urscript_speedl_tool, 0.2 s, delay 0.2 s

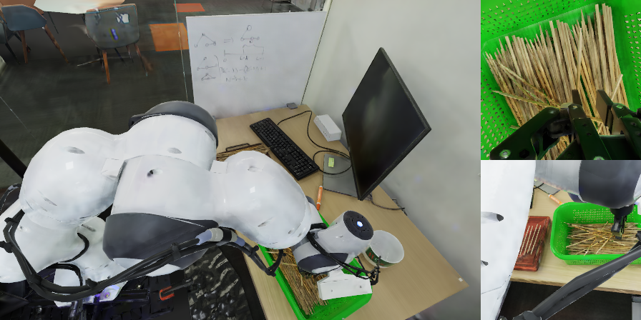R 277 792 233, -2 100 -2, -99 -2 -12, 24. Camera 875, 4 74 67, 100 -6 0

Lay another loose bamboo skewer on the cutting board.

speedl(in_tool([0.003, 0.001, -0.001, 0.00, 0.00, 0.00]), a=5)
rq_move(186)
